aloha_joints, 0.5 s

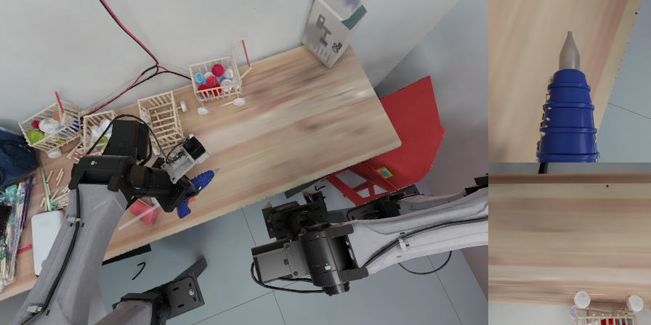R joints 84 89 69 -72 33 -93, 114 -60 148, 52 -9 -85, 7 100 -6, 75. L joints -23 89 65 -62 31 42, 222 128 126, -15 -48 -87, -88 -33 34, 25. Camera 104 45 760, 20 -8 -98, -36 -93 0
[-0.397, 1.550, 1.132, -1.087, 0.534, 0.731, 0.27, 1.465, 1.558, 1.209, -1.252, 0.573, -1.616, 0.82]

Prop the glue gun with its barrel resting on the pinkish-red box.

[-0.234, 1.404, 1.011, -1.153, 0.332, 0.860, 0.16, 1.465, 1.558, 1.209, -1.252, 0.573, -1.616, 0.83]
